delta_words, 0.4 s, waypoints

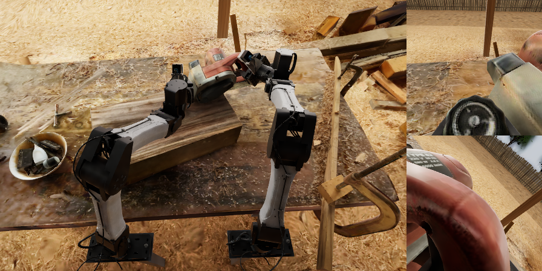R 151 600 722, -61 23 76, 58 -52 62, 58. L -89 613 638, 2 21 98, 100 0 -2, 50. Camera 826, -1 84 54, 100 1 0

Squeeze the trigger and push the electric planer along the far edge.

R left 44 down 1 near 13 ccw 6 tipleft 2 close 6 L left 44 down 9 near 5 tipnear 2 ccw 5 tipleft 4 close 11
